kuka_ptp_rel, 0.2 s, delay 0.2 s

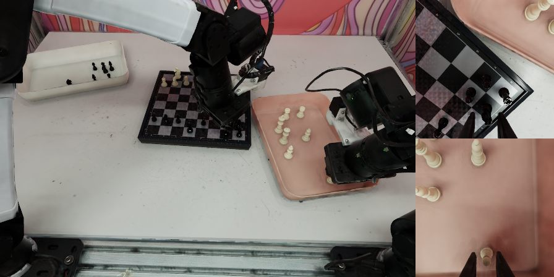R joints 26 48 21 -39 7 15, 174 -242 38, 40 7 -91, 15 -99 0, 19. L joints -51 115 84 -43 -1 0, 275 -36 56, 17 -20 -96, -78 -63 -1, 21. Camera -141 -8 483, 66 2 -75, 3 -100 0

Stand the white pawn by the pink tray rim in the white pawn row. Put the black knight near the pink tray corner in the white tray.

R: PTP_REL {A1 -0.09, A2 -0.22, A3 0.10, A4 -0.28, A5 -0.05, A6 -0.08}
R: GRIP(18.1)
L: PTP_REL {A1 0.00, A2 0.07, A3 0.23, A4 -0.10, A5 0.00, A6 -0.01}
L: GRIP(21.2)
